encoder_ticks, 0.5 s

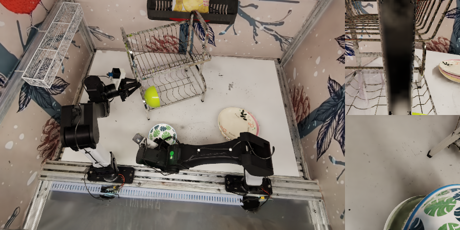R joints 89 105 74 -29 37 16, 115 125 116, 60 38 -71, 76 -55 35, 10. L joints 12 93 36 60 77 -3, 358 214 215, 43 -90 0, -90 -43 1, 18. Camera -176 32 951, 47 2 -88, 7 -100 1
3057,3248,2888,1721,2465,2231,10,2183,3101,2456,2730,2920,2009,18

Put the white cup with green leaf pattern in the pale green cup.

3052,3273,2855,1762,2466,2232,0,2183,3101,2456,2730,2920,2009,0
